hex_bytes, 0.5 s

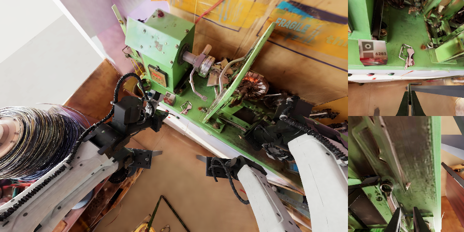R 291 509 59, 1 100 10, -74 7 -66, 17. L -59 466 149, 64 63 43, 74 -36 -57, 4. Camera 666, -5 96 29, 100 5 0

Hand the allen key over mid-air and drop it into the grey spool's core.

8027FB7FD8097FE7FFD337D15DE61B9FB7DC572FFF
